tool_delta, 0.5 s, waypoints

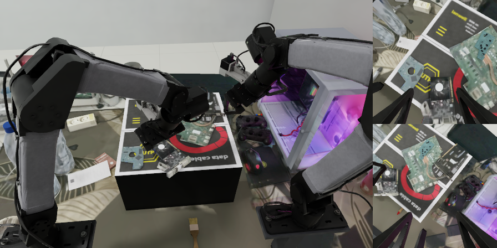R 150 457 580, -33 88 34, 72 0 69, 84. L -90 535 521, -31 85 43, 78 -3 63, 84. Camera 820, 0 68 73, 100 0 0

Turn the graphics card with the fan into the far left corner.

R487524469498499504500 L488509506507506496499
